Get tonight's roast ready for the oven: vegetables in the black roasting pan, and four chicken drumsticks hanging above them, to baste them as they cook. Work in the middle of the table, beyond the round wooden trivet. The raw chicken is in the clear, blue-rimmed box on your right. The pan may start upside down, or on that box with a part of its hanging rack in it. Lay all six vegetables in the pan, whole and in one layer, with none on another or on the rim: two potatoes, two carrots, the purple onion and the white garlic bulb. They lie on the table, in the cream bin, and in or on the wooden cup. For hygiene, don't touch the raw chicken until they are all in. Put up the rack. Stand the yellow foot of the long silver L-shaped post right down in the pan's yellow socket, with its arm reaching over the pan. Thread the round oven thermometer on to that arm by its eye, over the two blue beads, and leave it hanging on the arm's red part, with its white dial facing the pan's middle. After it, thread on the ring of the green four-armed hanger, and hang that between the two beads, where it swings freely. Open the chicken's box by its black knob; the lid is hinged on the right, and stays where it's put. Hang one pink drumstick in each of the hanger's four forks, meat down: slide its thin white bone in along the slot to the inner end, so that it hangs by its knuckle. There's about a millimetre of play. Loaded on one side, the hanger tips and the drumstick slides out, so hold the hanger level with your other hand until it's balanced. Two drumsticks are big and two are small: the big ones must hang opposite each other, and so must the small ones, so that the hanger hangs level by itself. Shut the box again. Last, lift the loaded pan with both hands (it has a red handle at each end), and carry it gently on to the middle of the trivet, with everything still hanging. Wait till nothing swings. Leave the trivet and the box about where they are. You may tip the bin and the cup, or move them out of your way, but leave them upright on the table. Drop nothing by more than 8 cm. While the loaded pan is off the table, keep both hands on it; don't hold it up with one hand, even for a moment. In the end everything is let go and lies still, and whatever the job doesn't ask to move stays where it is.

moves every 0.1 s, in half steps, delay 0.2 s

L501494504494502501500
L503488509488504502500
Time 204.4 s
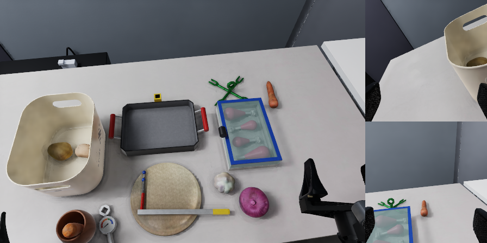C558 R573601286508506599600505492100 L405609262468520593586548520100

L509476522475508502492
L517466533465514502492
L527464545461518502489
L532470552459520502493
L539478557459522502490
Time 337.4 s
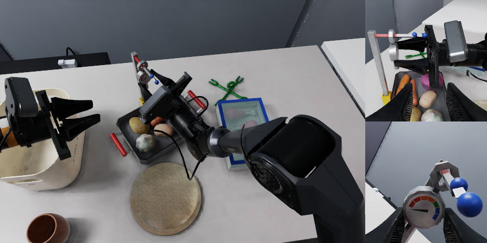C558 R479614351439493579572452551039 L452600317581528552554499416033

R497502508
R497502504
hold
hold
hold
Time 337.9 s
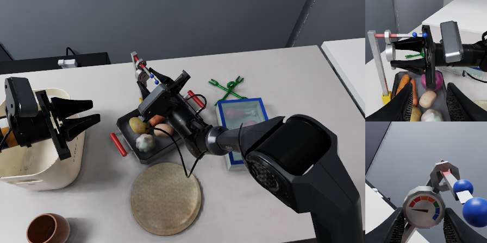C558 R478614352439493579571452551039 L452600317581528552554499416033

R500500500500502500521
R500500500500502500521
R500500500500500500518
hold
hold
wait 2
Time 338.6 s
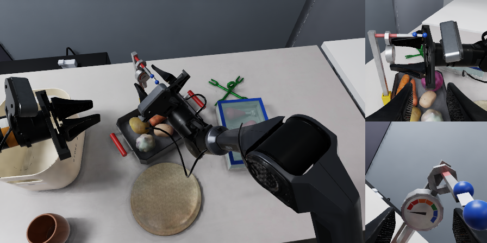C558 R478614352439493579572452550058 L452600317581528552554499416033

R508502487498500498500
R518504477494500497500
R539504458491500494500
R554500444487502494500
R544496454490502496500
R554496480481506503500
R567496499470510507500
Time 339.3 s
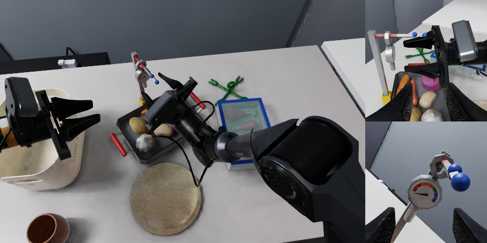C558 R485615345439500579569451553058 L452600317581528552554499416033

R585500514460514512500
R592506523454516511500
R587514528456518509500
R584520530459520505500
R564518520469514503500
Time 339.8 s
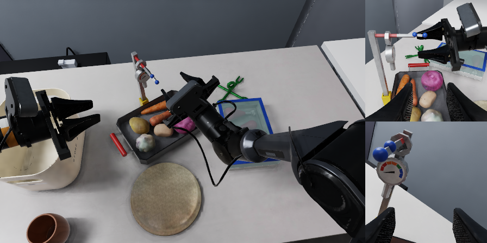C558 R500615348447516583578469555058 L452600317581528552554499416033

R561520526474516500500
R561520534476520498500
R559516536480520497500
R565518537480524497500
R571524538478528497500
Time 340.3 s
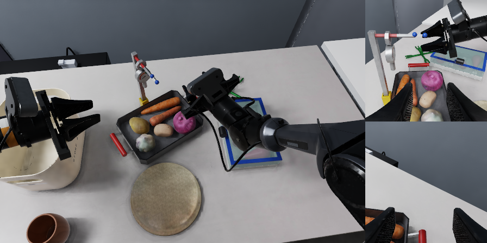C558 R511620354457532584583478551058 L452600317581528552554499416033

R569526537478528497500
R574534534476526496500
R576544532472526498500
R567542525474524498500
R568546521469524501500
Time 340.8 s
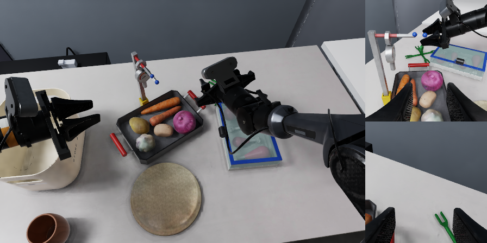C558 R524623361472544585591483538058 L452600317581528552554499416033

R572548518465524502500
R559540513471520503500
R556542507469518505500
R550540504468516509500
R542536503472514510500
